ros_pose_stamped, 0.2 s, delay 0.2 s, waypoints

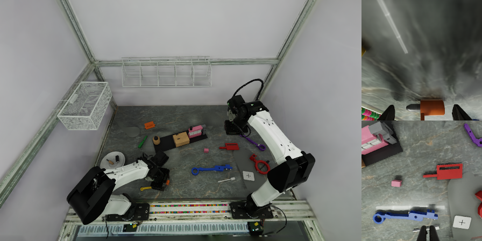R 326 -223 230, 23 -1 -97, -2 -100 1, 4. L 134 129 21, -9 -34 -94, 97 -26 1, 64. Camera -114 58 871, 64 -2 -77, -2 -100 1
right_pose: {position: {x: 0.3259, y: -0.2227, z: 0.2301}, orientation: {x: 0.993, y: -0.008, z: 0.114, w: 0.004}}
right_gripper: {position: 0.0038}
left_pose: {position: {x: 0.1341, y: 0.1286, z: 0.0215}, orientation: {x: 0.782, y: 0.597, z: -0.140, w: 0.111}}
left_gripper: {position: 0.0642}

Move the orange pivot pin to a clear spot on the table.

right_pose: {position: {x: 0.3260, y: -0.2234, z: 0.2299}, orientation: {x: 0.993, y: -0.010, z: 0.120, w: 0.004}}
right_gripper: {position: 0.0039}
left_pose: {position: {x: 0.1358, y: 0.1278, z: 0.0164}, orientation: {x: 0.781, y: 0.599, z: -0.136, w: 0.114}}
left_gripper: {position: 0.0649}
